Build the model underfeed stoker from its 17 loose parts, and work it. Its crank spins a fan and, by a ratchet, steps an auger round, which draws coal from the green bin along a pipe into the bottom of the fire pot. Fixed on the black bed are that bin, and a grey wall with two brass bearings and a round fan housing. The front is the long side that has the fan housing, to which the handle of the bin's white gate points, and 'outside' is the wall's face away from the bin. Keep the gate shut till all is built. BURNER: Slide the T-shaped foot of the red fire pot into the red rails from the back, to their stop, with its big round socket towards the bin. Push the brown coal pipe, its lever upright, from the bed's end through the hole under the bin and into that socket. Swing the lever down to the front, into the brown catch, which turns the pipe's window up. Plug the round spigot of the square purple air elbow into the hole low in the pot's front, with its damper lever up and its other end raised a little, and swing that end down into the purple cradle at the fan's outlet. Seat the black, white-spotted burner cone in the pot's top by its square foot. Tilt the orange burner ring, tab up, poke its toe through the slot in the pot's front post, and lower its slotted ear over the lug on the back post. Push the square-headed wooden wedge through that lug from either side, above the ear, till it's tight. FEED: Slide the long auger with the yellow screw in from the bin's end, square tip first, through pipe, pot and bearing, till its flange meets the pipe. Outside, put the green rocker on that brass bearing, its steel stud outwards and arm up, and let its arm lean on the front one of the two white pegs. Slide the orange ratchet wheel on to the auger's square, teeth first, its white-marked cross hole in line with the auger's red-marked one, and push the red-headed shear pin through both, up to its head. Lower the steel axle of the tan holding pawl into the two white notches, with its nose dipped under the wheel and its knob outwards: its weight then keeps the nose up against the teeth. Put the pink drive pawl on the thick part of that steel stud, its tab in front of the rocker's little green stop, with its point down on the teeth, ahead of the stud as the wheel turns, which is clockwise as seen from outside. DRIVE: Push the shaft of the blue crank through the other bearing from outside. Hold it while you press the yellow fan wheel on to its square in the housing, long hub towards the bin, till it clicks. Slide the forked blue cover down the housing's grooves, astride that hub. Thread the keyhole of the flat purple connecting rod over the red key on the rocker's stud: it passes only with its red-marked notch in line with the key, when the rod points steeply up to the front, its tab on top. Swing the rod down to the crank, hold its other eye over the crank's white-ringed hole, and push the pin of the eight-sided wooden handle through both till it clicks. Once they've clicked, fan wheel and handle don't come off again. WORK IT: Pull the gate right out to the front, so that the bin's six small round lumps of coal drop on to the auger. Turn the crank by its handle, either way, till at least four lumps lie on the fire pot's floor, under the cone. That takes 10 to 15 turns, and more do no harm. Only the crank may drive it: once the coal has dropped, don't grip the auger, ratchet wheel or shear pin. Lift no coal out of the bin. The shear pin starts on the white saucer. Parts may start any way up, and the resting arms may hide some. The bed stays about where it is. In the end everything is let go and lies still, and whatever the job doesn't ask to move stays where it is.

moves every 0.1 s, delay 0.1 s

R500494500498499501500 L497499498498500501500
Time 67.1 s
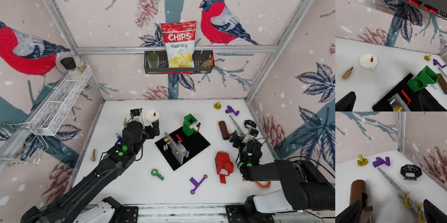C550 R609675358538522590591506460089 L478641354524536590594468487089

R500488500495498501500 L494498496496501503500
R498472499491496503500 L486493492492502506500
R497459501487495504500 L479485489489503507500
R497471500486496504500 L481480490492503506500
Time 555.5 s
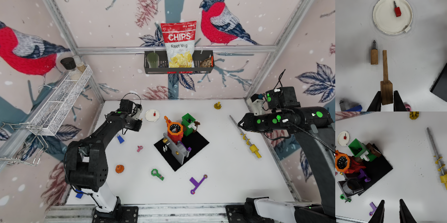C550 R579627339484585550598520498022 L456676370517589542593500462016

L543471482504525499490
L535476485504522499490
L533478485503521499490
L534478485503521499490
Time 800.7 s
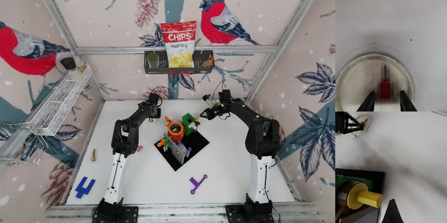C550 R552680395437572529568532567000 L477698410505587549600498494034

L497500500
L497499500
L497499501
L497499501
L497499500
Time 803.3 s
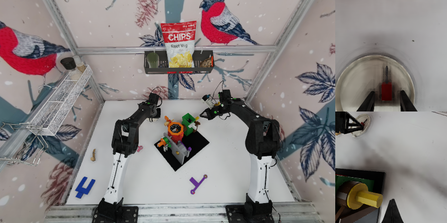C550 R552680395437572529568532567000 L477698410504587549600498495034

L499501499499499500466
L499501499499500500486
L499501499499500500488
L499501499499500500488
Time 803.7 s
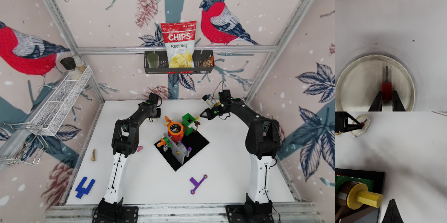C550 R552680395437572529568532567000 L476698410504587549600498495013

L500501499499500500488
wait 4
L500489499500500500490
L500477499502500500490
L503466497503504502490
L507456495504507504490
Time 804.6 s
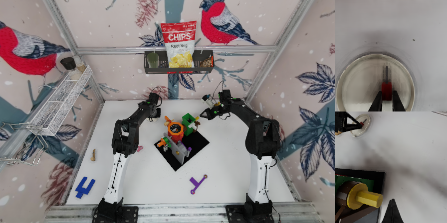C550 R552680395437572529568532567000 L476698410504588547600498495013

L510449489504514508490
L513442484505519511490
L516438484507523512490
L519441484508526513490
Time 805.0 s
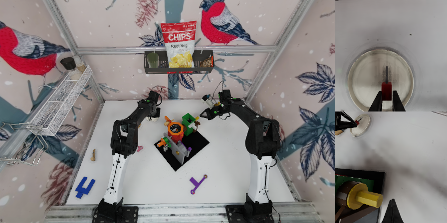C550 R552680395437572529568532567000 L476690407502588547598507484013

L521448483508528514490
L519454483507528515490
L518454483507528515490
L519452483508528515490
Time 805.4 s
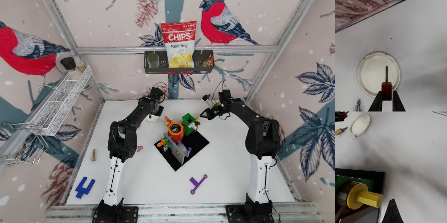C550 R552680395437572529568532567000 L480681403503586551591518464013

L519450482509527515490
L519449481509527515490
L518450480509527516490
L517451479509527516490
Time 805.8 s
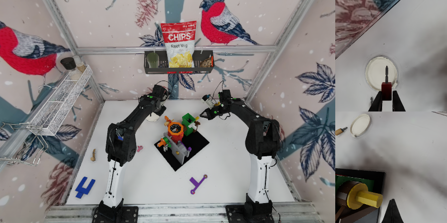C550 R552680395437572529568532567000 L484671400505584555577532444013

L516453477509527516490
L516453476509527516490
L516454475509527516490
L516454475509527516490
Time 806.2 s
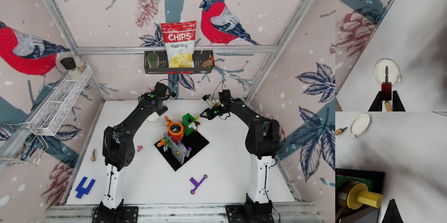C550 R552680395437572529568532567000 L488660395506581559553547430013

L515455474509526516490
L514456473509526516490
L512461470508525517490
L510467467506525518490
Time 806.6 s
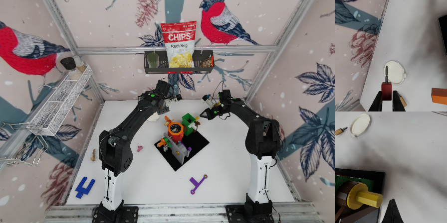C550 R552680395437572529568532567000 L491652390508578562531557424013

L508477462503524519490
L506486459501523520490
L503493456498522521490
L501496456497522521490
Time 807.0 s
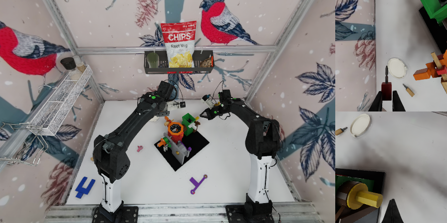C550 R552680395437572529568532567000 L493649380507580560499560420013

L498496456497521521490
L495496455497521521490
L494495456497521521490
L493495457496521521490
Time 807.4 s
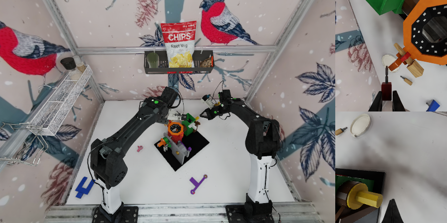C550 R552680395437572529568532567000 L492650371501583555475554419013

L491497458496521521490
L488500459495521521490
L485502460494520521490
L483502463494520521490
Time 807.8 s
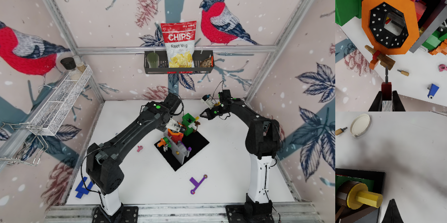C550 R552680395437572529568532567000 L489652360492586550448539424013

L481504466493519522490
L478506467493519523490
L476508470492518523490
L474508471492517524490
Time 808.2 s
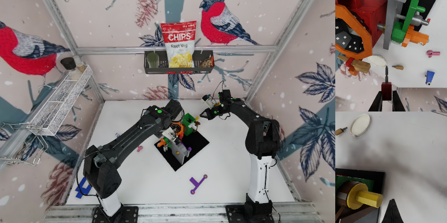C550 R552680395437572529568532567000 L485655354483587546432523430013

L478511477492513521490
L482513482493510517490
L486514485493508514490
L488515488493506512490
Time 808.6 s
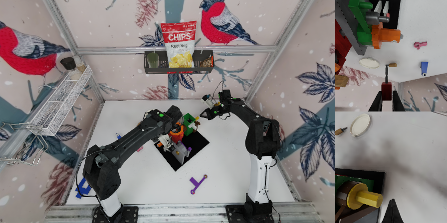C550 R552680395437572529568532567000 L480659350472586542423506437013

L492513489494505509490
L495514490496503507490
L497513490497502505490
L500513491499501503490
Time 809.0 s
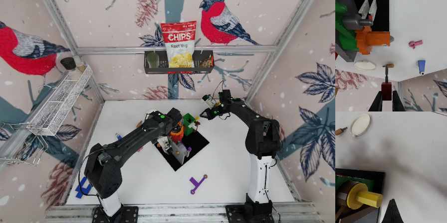C550 R552680395437572529568532567000 L478662349467585540422499438013

L502512493
L504511494499500500490
L506509495499500498490
L505508495
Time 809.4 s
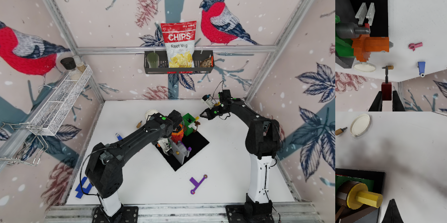C550 R552680395437572529568532567000 L478664349466585541422499438013

L504507493
L503506492497501499490
L502507491497501500490
L502506491497502500490
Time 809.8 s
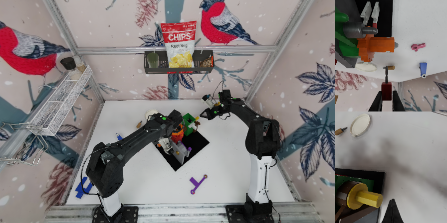C550 R552680395437572529568532567000 L479665350467585542422501437013

L502506491497502500490
L502506490497502500490
L502506490496502500490
L501506490496502500490
L501506490496502500490
L501506490496502500490
L501505490496502500490
L501505490496502500490
L501505491497502500490
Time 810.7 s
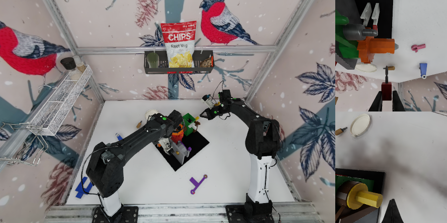C550 R552680395437572529568532567000 L479665350467585541422500437013

L501504491497502500490
L501504492497502500490
L502502492
L502502493
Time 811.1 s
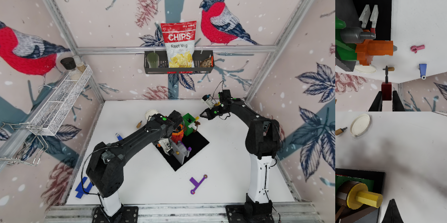C550 R552680395437572529568532567000 L479666350467585541422500437013

L502502493
L502502493
L502502493
L502502493
L501502493
L500501495
L499499497
L499497498
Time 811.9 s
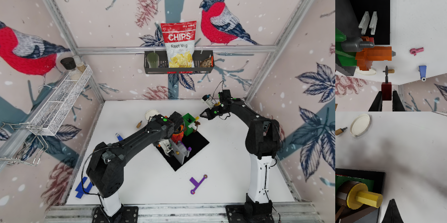C550 R552680395437572529568532567000 L480667348468586539421499438013

L499497498
L498497498
L498497498
L499497498
L499497498
L498497498
L499497498
L498497498
L499498498
L501499498501500501490
L502499498
L502500499
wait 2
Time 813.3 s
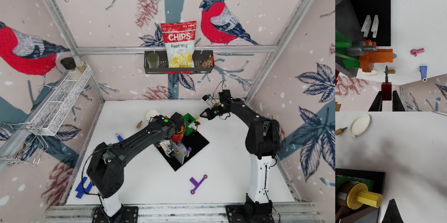C550 R552680395437572529568532567000 L481667348468586540421499439013

L498500501
L498500501
L498500501
L498500501
hold
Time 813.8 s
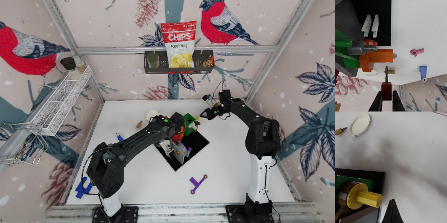C550 R552680395437572529568532567000 L481667348468586540421499438013

hold
hold
hold
hold
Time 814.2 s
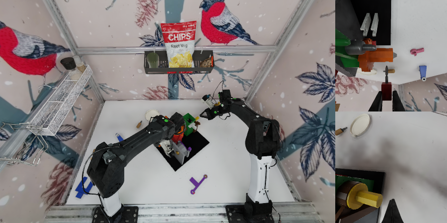C550 R552680395437572529568532567000 L480667348467586540421499438013

hold
L500501499500501501490
hold
L500502499
L500502499
hold
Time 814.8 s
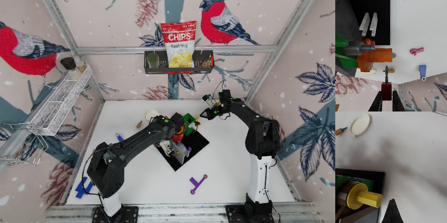C550 R552680395437572529568532567000 L480667348467585540421498438013

hold
hold
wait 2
L502499501
L502499501
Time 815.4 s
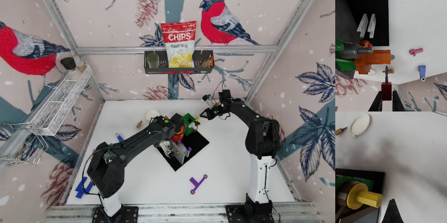C550 R552680395437572529568532567000 L480668348466585540421498438013

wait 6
L501500500
hold
L501502499
L501504498
L501504498
L500504498
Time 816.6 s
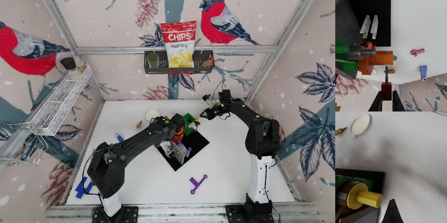C550 R552680395437572529568532567000 L481668348467585541421499439013

L500503498
L499503499
L499503499
L499503499
L499502499
L499502499
L499502499
L499502499
L499502499
L499502499
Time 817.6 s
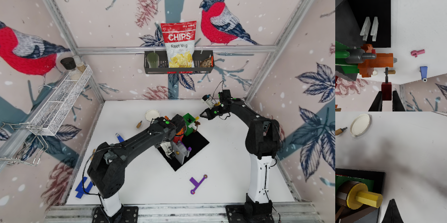C550 R552680395437572529568532567000 L481669347467585541421499439013

L499502499
hold
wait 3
L500501499
L501502499
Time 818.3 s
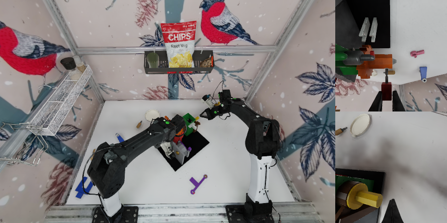C550 R552680395437572529568532567000 L481669347467585541421498439013

L501504498
L502505497
L503507496
L503506497
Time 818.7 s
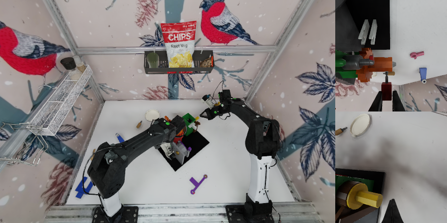C550 R552680395437572529568532567000 L481670347467585541421498439013

L503506497
L503508497
L504509496
L504509496
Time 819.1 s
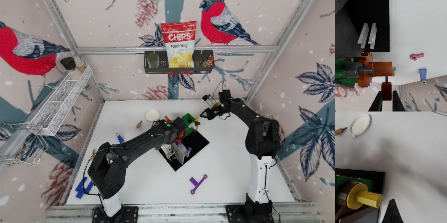C550 R552680395437572529568532567000 L482672346466585541421498439013

L503508497
L503507497
L502506498
L502505498
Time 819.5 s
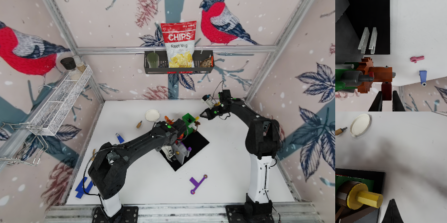C550 R552680395437572529568532567000 L482673345467585541421499439013

L502504499
L501503499
L501503499
L501503499
L501503499
L501503499
L501503499
L501503499
L501503499
L501503499
L501502499
L501502499
L501502499
L501502499500500500514
L501502499500500500514
L501502499500500500512
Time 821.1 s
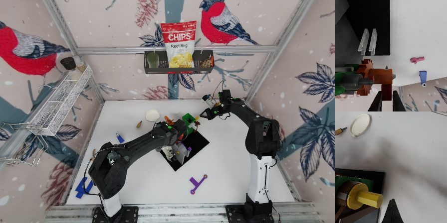C550 R552680395437572529568532567000 L482675345466585540421498439025

L501497500
L501495501
L501495500
L501495500
L501495500
L501495500
L501495501
L501495500
L501495500
L501495500
L501495501
L501495501
L501495501
L500495501
L501495501
L500495500
L502485499502500498500
L504475498503500497500
L506464494503500496500
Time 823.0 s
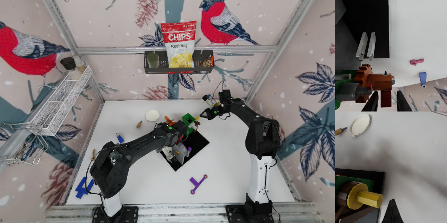C550 R552680395437572529568532567000 L483675345466585540421497439025

L507455491504500496500
L502455487503498497500
L496460485502497499500
L477477486501493500500
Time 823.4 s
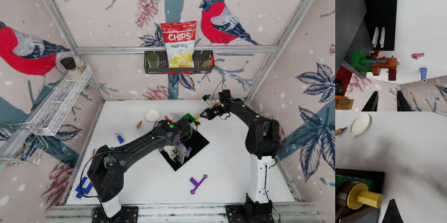C550 R552680395437572529568532567000 L487664342470585543421503439025

L462491488500490500500
L462497491501490500500
L458502494501489499500
L458505496502488498500
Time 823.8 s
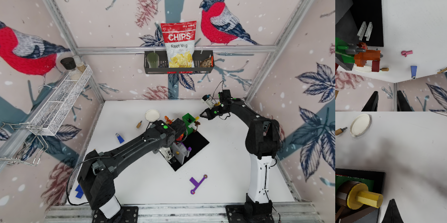C550 R552680395437572529568532567000 L479663338467585541425503434025

L453507496502487497500
L454505498503485496500
L455504499504485496500
L457506499504485496500
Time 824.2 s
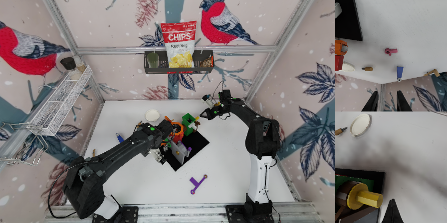C550 R552680395437572529568532567000 L464666335463586536434503425025

L456507498504484496500
L456506498505483497500
L457505498505483497500
L457505498505482497505
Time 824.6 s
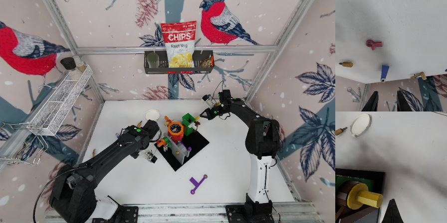C550 R552680395437572529568532567000 L448670333459586530450506413025

L456506498505481498505
L460505499505483498500
L460505498505483499500
L458504498505482499500
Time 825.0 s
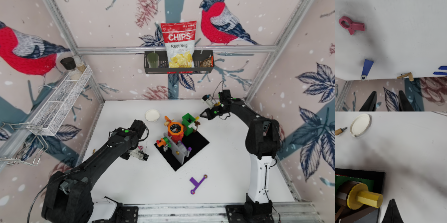C550 R552680395437572529568532567000 L437673331456586524466508406030

L463503499505484499500
L462505499504483499500
L461508498504482499500
L465508498503483500500
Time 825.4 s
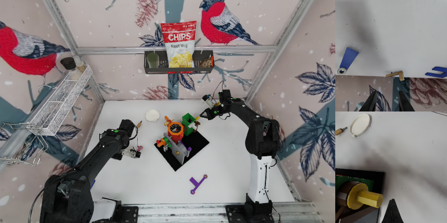C550 R552680395437572529568532567000 L425675330453586518483511402030

L463509497503482500500
L461510497503482500500
L463510496502483501500
L462508499503483501500
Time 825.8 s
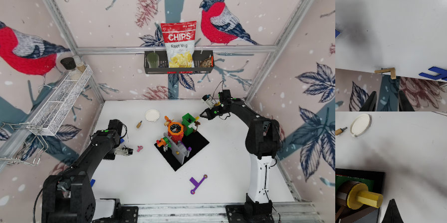C550 R552680395437572529568532567000 L413678328451586510503513401030

L465506501503485501500
L464504502504485501500
L474501504504489501500
L480502504503493501500
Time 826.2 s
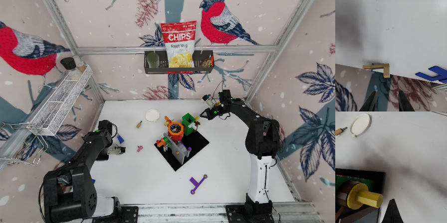C550 R552680395437572529568532567000 L404681326449586503518514403030

L483503504502495501500
L482505502502495501500
L483506502501496501500
L485506501
